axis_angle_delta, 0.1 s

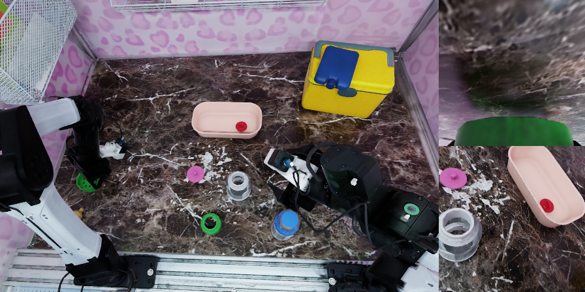R 210 -96 171, 57 56 -60, 81 -51 29, 80. L 239 434 30, -39 31 -87, -64 -77 1, 68. Camera -4 -8 699, 46 9 -88, 4 -100 -8

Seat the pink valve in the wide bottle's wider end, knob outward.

right position: 0.0 0.0 0.0; gripper: 8.0
left position: 0.1 0.0 -0.6; rotation: 0.25 -0.96 -0.14 0.3; gripper: 2.7
